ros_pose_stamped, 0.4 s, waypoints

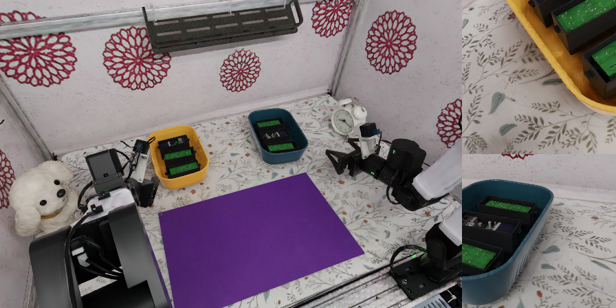R 358 -280 104, 97 18 -17, 19 -98 2, 92. L 431 303 113, 76 -19 -62, -46 -84 -29, 69. Camera -80 239 651, 67 -25 -69, -36 -93 0
right_pose: {position: {x: 0.3582, y: -0.2801, z: 0.1043}, orientation: {x: -0.760, y: -0.079, z: -0.643, w: 0.051}}
right_gripper: {position: 0.0920}
left_pose: {position: {x: 0.4308, y: 0.3032, z: 0.1127}, orientation: {x: -0.856, y: 0.281, z: -0.432, w: 0.030}}
left_gripper: {position: 0.0685}

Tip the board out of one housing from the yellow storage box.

left_pose: {position: {x: 0.4423, y: 0.2418, z: 0.1111}, orientation: {x: -0.785, y: 0.567, z: -0.247, w: -0.032}}
left_gripper: {position: 0.0678}
